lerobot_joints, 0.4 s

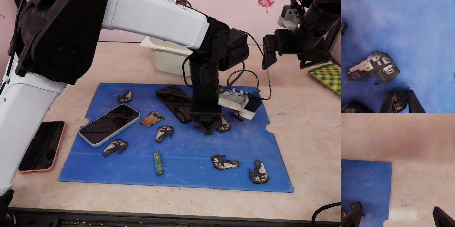R joints 6 94 73 -45 0 3, 385 -268 128, 41 3 -91, 4 -100 -2, 92. L joints -52 131 106 -58 7 45, 263 -80 21, -3 -15 -99, -99 14 1, 17. Camera -154 -1 445, 74 3 -68, 4 -100 0
{"right_j1.pos": 5.6, "right_j2.pos": 94.3, "right_j3.pos": 73.0, "right_j4.pos": -44.7, "right_j5.pos": 0.4, "right_j6.pos": 3.3, "right_grip.pos": 99, "left_j1.pos": -52.2, "left_j2.pos": 131.2, "left_j3.pos": 105.6, "left_j4.pos": -58.1, "left_j5.pos": 7.2, "left_j6.pos": 44.6, "left_grip.pos": 18}

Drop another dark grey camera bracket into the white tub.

{"right_j1.pos": 5.6, "right_j2.pos": 94.4, "right_j3.pos": 73.0, "right_j4.pos": -44.7, "right_j5.pos": 0.4, "right_j6.pos": 3.3, "right_grip.pos": 100, "left_j1.pos": -52.3, "left_j2.pos": 129.6, "left_j3.pos": 111.0, "left_j4.pos": -66.2, "left_j5.pos": 5.8, "left_j6.pos": 44.2, "left_grip.pos": 0}
